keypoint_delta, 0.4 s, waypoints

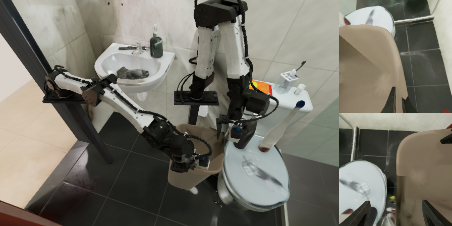R 243 616 369, -12 87 -47, -97 0 23, 75. L 94 679 268, 60 79 -15, -36 9 -93, 8. Camera 600, 0 77 63, 100 0 0

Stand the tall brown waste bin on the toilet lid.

R500500500495499500504499499 L502489498511493507505495493
